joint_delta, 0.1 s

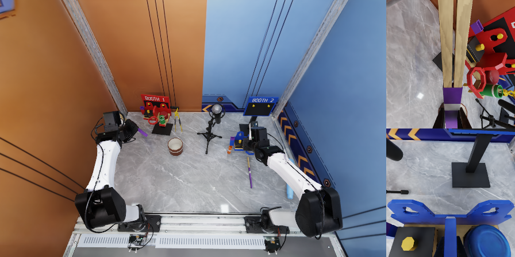R joints 12 78 54 -20 13 8, 381 -261 164, 74 -7 -67, -5 -100 6, 10. L joints 12 80 75 -37 14 -40, 397 354 250, 75 -8 -65, 45 -66 60, 14. Camera -122 41 892, 63 1 -78, 1 -100 -1

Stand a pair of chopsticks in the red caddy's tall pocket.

R429520557571411448490 L495537544583508580493
